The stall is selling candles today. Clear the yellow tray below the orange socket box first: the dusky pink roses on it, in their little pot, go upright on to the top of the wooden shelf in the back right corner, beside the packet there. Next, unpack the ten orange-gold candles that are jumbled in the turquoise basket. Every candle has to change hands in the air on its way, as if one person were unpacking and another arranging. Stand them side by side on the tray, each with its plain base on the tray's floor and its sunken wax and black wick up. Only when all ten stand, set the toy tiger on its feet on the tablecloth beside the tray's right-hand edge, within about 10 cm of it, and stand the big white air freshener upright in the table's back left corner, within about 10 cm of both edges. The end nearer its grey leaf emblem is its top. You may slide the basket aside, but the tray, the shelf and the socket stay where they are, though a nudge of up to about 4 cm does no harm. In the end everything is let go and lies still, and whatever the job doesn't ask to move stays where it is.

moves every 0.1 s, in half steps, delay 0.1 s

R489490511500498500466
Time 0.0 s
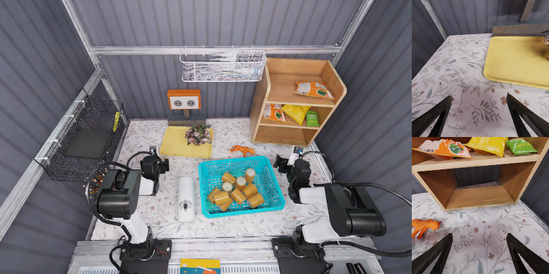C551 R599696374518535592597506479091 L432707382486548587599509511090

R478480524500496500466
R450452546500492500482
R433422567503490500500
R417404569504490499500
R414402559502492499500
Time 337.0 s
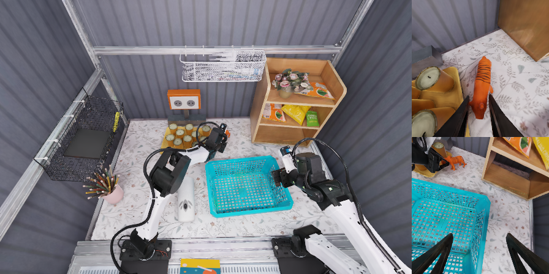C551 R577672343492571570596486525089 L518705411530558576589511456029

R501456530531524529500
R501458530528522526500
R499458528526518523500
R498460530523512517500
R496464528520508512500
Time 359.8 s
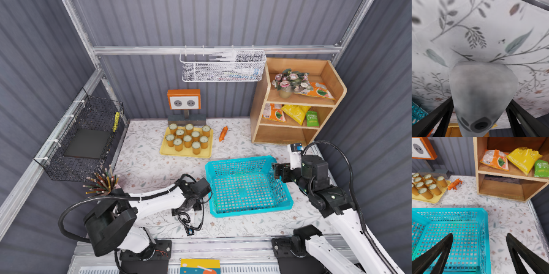C551 R578665347492556582600501509089 L474713319488598517403492478079

L503384520508484497490
L503360533515472491490
L495372549520460487490
L485396559525454486490
L477422568525452486490
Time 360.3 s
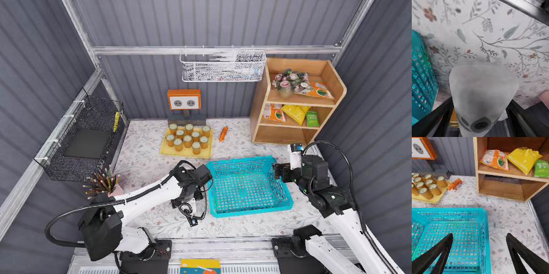C551 R578665347492556582600501509089 L476696324491598518406497466079

L476432577529452485490
L480428589535452480490
L481424596540452479490
L479418603544452478490
L477412607547452479490
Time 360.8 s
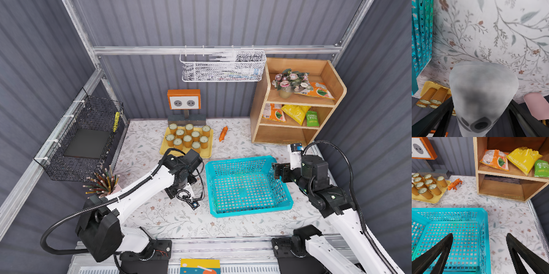C551 R578665347492556582600501509089 L470689335492597522421507439079

L485424585542466485490
L481420586543466484490
L473416589545462483490
L463406602549454482490
L461396609554452481490
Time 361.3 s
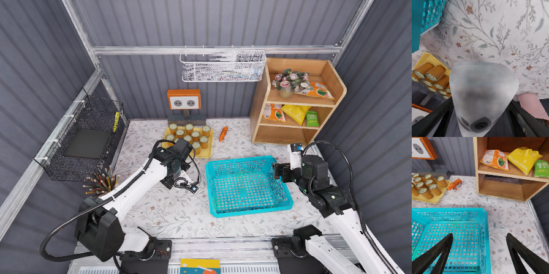C551 R578665347492556582600501509089 L464683346493595531438520424079

L476410587547464486490
L480416589547464486490
L481422593549460485490
L481420609552452482490
L482418620556448481490
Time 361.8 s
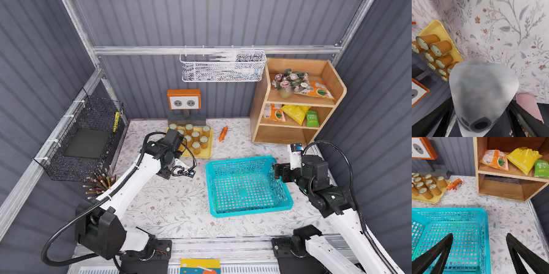C551 R578665347492556582600501509090 L459677355492591540457533416079

L486418622560448479490
L488416621561448478490
L485414621564446478490
L482408623564446478490
L479404623566446477490
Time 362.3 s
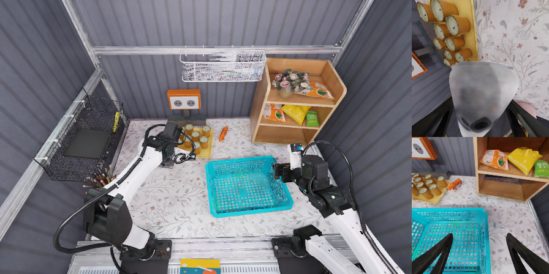C551 R578665347492556582600501509090 L456676369486585550487549414079

L476400620567444476490
L475398618569446474490
L473396615569446474490
L470394615569446474490
L469392613572446475490
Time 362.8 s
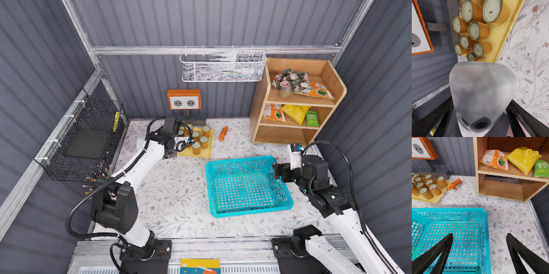C551 R578665347492556582600501509090 L453675383480578559517562424079

L466390610572446475490
L465388605573448474490
L461384603573448474490
L469386585566460481490
L469384585566460481490
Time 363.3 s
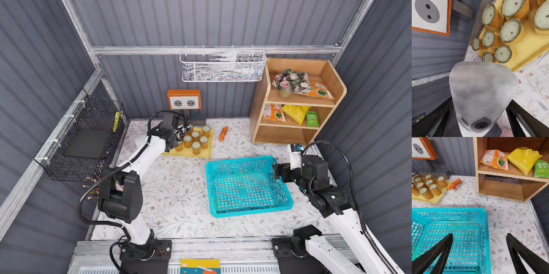C551 R578665347492556582600501509090 L448674395473570566543570443079

L467382584570458479490
L462382591572454475490
L466384577565460482490
L465382573565462482490
L469380567565464482490
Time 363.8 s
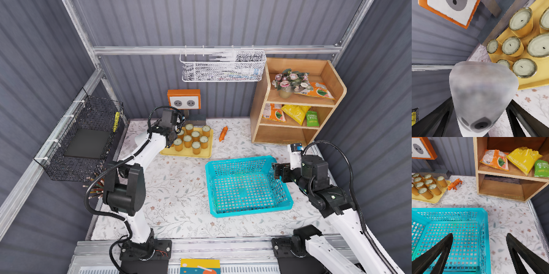C551 R578665347492556582600501509090 L444673403467564570560571463079

L468378566565466482490
L470382559559470487490
L472382555558472490490
L475382552557474491490
L475382552557474491490
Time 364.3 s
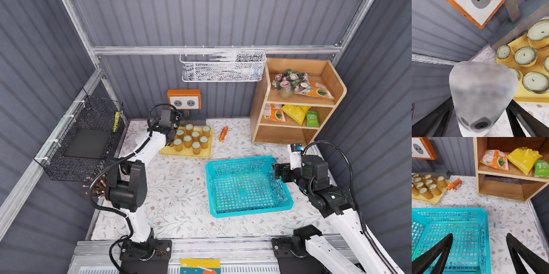C551 R578665347492556582600501509090 L441672407463559572569569479079

L472382552557474491490
L471382551557474491490
L474382548554476491490
L478382543551480494490
L481382540549482498490
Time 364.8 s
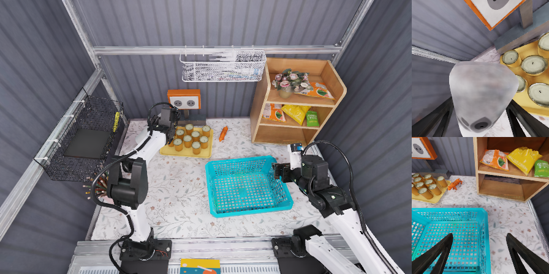C551 R578665347492556582600501509090 L439672410460556573573567489079

L484384535547484499490
L484386535546486500490
L486386534543486500490
L485388532543488500490
L485388532543488500490
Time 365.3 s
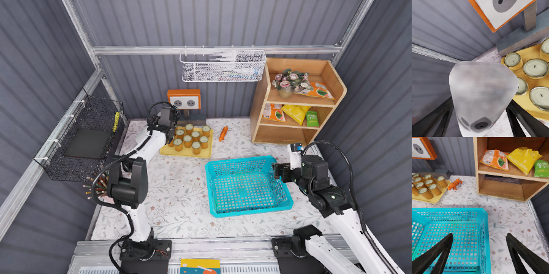C551 R578665347492556582600501509090 L439671411459555573574566492079

L486390531541488501490
L486390531541488501490
L486390531541488501490
L486390531541488501490
L486390531541488501490
L486396528540488499490
L490416523534490499490
L493440513526494500490
L496454508520496500490
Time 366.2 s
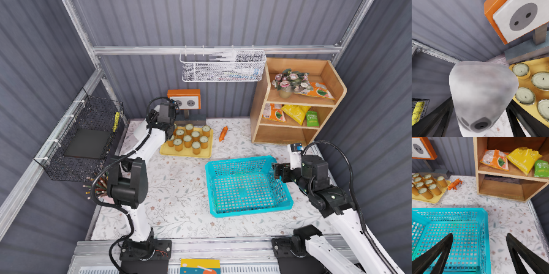C551 R578665347492556582600501509090 L437663414456547577574568501079

L498458507517498499490
L498460507516498498490
L499460508516498498490
L499460508516498498490
L499460508516498498490
L499460508516500498490
L499462508516500498490
L501464507516500498490
L499464506514500499490
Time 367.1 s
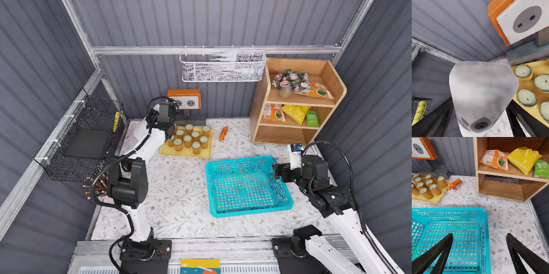C551 R578665347492556582600501509090 L437662415455545577574568504079

L501466504513500497490
L501468504512500499490
L500468503512500499490
L489466516523490490490
L476464528534482481490
L467462539544474476490
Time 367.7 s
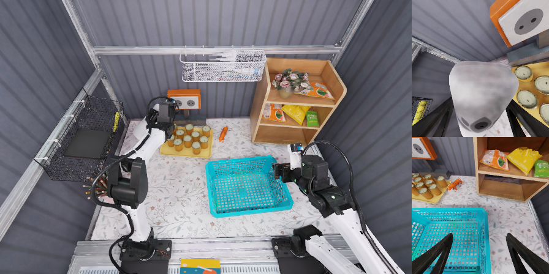C551 R578665347492556582600501509090 L436661415454544578575566507079

L460468546548470473490
L462480545548470470490
L463484544548470470490
L463482541549472469490
L463476541552472470490
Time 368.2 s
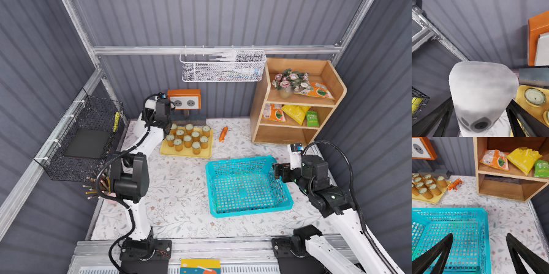C551 R578665347492556582600501509090 L428660421446534577579551534079

L463474537555474470490
L461474535555474470490
L462478532555476470490
L462480532557476469490
L462482529558476470490
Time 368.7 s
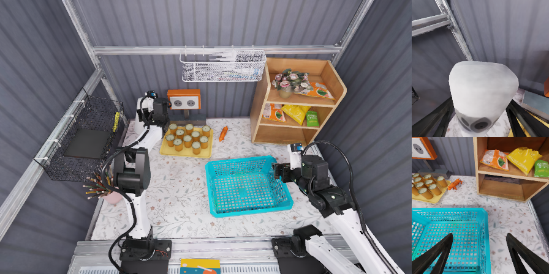C551 R578665347492556582600501509090 L420659427437525573577526558079

L462482527558478470490
L464508525545480473490
L464534523534484476490
L472542519524488482490
L462534532525490483490
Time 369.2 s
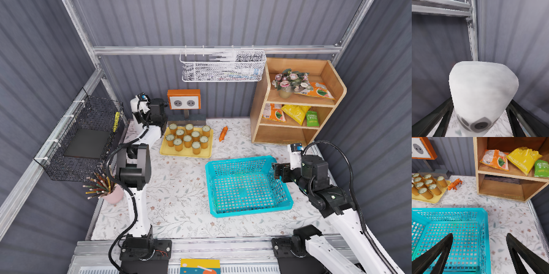C551 R578665347492556582600501509090 L412663430429519568569501572079

L450514546532492485490
L445494556539494488490
L445476556539496492490
L455466553536502495490
L469462552533506497490
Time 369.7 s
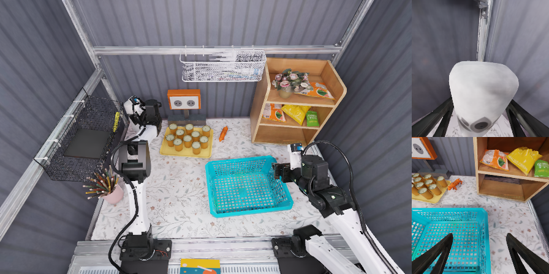C551 R578665347492556582600501509090 L400669437423516562561488578079

L486468541526510498490
L494482538520512500490
L500494536514514499490
L498502537512514499490
L499504534510512500490
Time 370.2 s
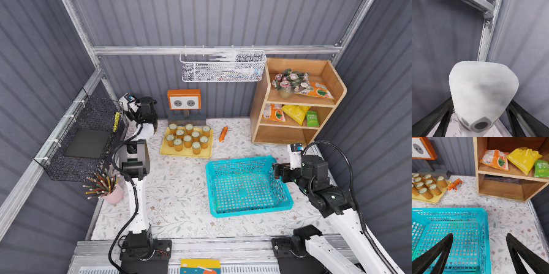C551 R578665347492556582600501509090 L394666442422510562560481578079

L499500528510512500490
L501496527510512500490
L501494527510512500490
L501492530510512500490
L504494528510512500490
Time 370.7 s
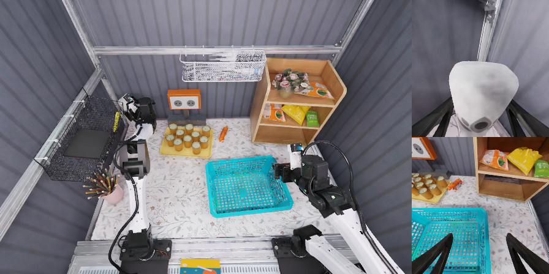C551 R578665347492556582600501509090 L392669444422510562560480578079

L506494524508512501490
L510496520507512499490
L512492519507512499490
L512490519507512499490
L512490519507512499490
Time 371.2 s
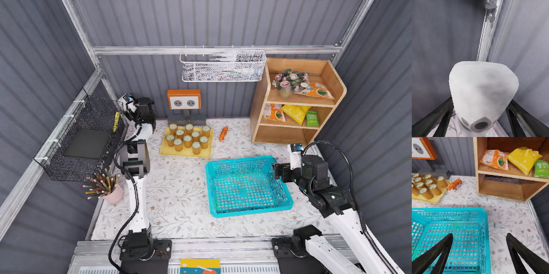C551 R578665347492556582600501509090 L391669445422509562560479578079

L512492519507512499490
L512494519507512499490
L511494517506512501490
L511494517506512501490
L511494517506512501490
L511494517507512499490
L512494519506512501490
L509494515506512501490
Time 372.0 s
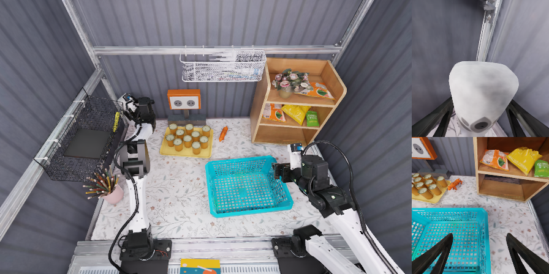C551 R578665347492556582600501509090 L391669446423509563560479577079

L510494513506510501490
L510492513506508501490
L509492511506508501490
L509492511506508501490
L509492511506508501490
L509492511506508501490
L509492511506508501490
